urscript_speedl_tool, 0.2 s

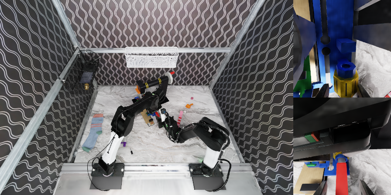R 95 821 478, -40 35 85, 91 3 42, 44. L 60 818 529, 11 96 26, 88 -21 42, 38. Camera 900, 0 78 63, 100 0 0

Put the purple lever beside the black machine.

speedl(in_tool([0.013, -0.002, -0.004, 0.00, 0.01, 0.02]), a=5) # right
rq_move(136) # right
speedl(in_tool([-0.015, -0.050, -0.118, 0.03, 0.02, 0.11]), a=5) # left
rq_move(153) # left
